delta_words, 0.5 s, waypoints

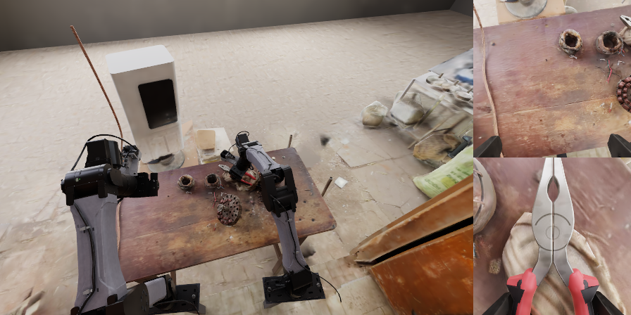R -4 828 583, -29 94 16, 51 1 86, 65. L -302 545 333, -4 87 49, 100 0 8, 92. Camera 873, 0 77 64, 100 1 0

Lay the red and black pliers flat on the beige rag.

R down 3 near 1 tipaway 0 close 36 L right 0
